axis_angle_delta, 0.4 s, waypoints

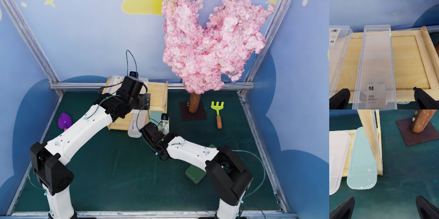R 363 -67 111, 72 -11 -68, -16 -99 -1, 91. L 455 53 269, 77 -8 -63, -12 -99 -1, 92. Camera -112 -62 890, 63 -1 -78, -1 -100 1

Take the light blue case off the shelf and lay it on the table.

right position: 0.3 3.6 -2.7; rotation: -0.36 -0.93 0.01 1.2; gripper: 9.2
left position: 0.1 1.1 0.9; rotation: -0.70 -0.72 0.02 1.4; gripper: 9.2
